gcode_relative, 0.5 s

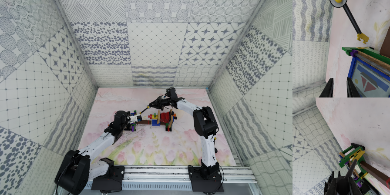R 448 28 129, 8 92 -40, -47 -32 -82, 17. L 351 194 150, 84 -19 -50, -53 -16 -83, 22. Camera -95 65 906, 62 1 -78, 1 -100 0

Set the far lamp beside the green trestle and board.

T1 G91 G1 X-0.7 Y-0.5 Z-0.6 A0.0 B0.2 C0.0 S0.0
T2 G91 G1 X-0.1 Y0.0 Z-0.2
